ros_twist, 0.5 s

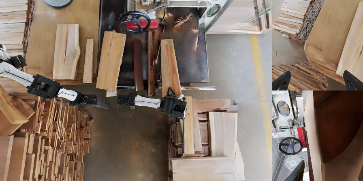R 83 -470 9, 97 3 -23, -23 3 -97, 52. L 203 526 260, 47 34 -82, 39 -91 -15, 95. Camera -112 -217 1087, 17 0 -98, 1 -100 0

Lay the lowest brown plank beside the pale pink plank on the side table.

right_twist: {linear: {x: -0.001, y: -0.002, z: 0.044}, angular: {x: 0.00, y: -0.05, z: 0.00}}
right_gripper: {position: 0.051}
left_twist: {linear: {x: 0.000, y: 0.000, z: 0.000}, angular: {x: 0.00, y: 0.00, z: 0.00}}
left_gripper: {position: 0.095}
